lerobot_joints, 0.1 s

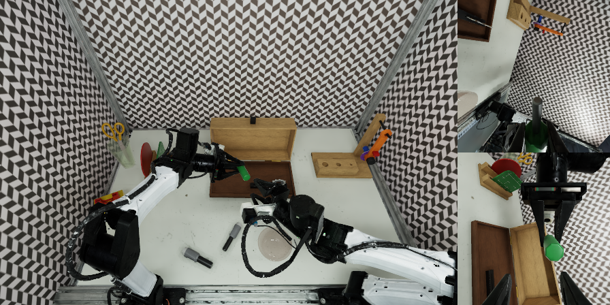R joints 56 65 36 18 17 -66, 253 -14 248, 76 62 -20, 37 -17 91, 50. L joints -19 92 67 -9 62 -77, 333 33 253, 7 -96 -26, 33 -23 92, 22. Camera -119 57 879, 63 1 -77, 0 -100 -2
{"right_j1.pos": 56.2, "right_j2.pos": 64.5, "right_j3.pos": 35.5, "right_j4.pos": 18.2, "right_j5.pos": 17.1, "right_j6.pos": -65.9, "right_grip.pos": 53, "left_j1.pos": -19.2, "left_j2.pos": 91.6, "left_j3.pos": 67.3, "left_j4.pos": -9.1, "left_j5.pos": 62.4, "left_j6.pos": -77.1, "left_grip.pos": 23}

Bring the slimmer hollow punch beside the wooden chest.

{"right_j1.pos": 55.7, "right_j2.pos": 63.9, "right_j3.pos": 35.7, "right_j4.pos": 21.4, "right_j5.pos": 17.0, "right_j6.pos": -64.9, "right_grip.pos": 53, "left_j1.pos": -19.2, "left_j2.pos": 91.6, "left_j3.pos": 67.3, "left_j4.pos": -9.1, "left_j5.pos": 62.4, "left_j6.pos": -77.1, "left_grip.pos": 0}
